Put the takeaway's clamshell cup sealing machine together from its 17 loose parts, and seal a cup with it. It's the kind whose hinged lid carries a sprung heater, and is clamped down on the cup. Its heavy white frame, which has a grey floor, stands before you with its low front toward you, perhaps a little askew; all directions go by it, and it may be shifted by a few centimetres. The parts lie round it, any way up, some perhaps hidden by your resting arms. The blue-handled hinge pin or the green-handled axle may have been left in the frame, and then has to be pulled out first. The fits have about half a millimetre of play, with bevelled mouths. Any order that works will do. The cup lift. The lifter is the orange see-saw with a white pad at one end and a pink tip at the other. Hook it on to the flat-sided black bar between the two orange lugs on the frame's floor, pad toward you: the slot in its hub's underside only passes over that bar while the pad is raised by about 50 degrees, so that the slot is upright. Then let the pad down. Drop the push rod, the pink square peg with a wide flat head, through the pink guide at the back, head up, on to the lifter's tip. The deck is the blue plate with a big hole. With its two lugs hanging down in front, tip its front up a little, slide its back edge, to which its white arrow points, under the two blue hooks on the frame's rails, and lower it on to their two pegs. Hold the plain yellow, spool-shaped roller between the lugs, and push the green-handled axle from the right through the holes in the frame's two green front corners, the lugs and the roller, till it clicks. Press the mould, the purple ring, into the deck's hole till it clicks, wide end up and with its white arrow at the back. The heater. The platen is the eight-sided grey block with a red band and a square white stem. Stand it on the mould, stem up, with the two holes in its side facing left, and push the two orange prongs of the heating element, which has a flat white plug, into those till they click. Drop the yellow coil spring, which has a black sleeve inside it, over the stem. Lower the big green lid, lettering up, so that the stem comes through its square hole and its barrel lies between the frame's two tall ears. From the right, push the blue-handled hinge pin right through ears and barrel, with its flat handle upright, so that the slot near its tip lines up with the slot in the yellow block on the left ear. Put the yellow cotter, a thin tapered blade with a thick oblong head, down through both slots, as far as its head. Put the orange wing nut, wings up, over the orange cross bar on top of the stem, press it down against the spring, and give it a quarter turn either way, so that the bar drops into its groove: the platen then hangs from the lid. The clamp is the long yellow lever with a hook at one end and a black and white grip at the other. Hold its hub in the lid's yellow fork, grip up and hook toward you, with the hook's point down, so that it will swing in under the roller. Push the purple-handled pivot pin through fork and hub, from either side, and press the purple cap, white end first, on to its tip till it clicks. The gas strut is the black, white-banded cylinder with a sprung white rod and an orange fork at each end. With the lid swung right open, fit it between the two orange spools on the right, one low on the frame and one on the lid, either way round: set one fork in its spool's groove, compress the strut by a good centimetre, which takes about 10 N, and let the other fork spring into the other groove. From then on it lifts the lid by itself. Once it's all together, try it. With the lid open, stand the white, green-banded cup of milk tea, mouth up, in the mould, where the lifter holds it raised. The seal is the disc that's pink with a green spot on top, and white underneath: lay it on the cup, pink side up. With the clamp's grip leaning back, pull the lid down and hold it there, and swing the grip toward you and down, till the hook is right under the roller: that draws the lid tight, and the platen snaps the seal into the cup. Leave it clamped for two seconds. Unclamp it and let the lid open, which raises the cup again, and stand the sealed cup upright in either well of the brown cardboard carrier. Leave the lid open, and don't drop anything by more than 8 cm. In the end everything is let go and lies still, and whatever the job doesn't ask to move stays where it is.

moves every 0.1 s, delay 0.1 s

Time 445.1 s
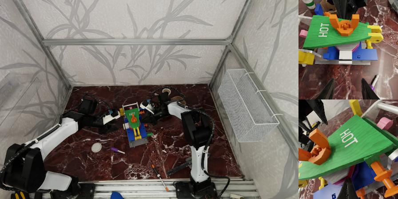C551 R486697368412546485508544589000 L454687354568570523531501405043

R515493502499500502500
R515492503
R510495501
R508496499498500502500
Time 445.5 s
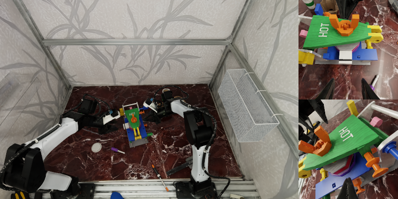C551 R491696370412546486509544589000 L454687354568570523531501405043

R506497499
R508497500
R509496502499501502500
R509497502
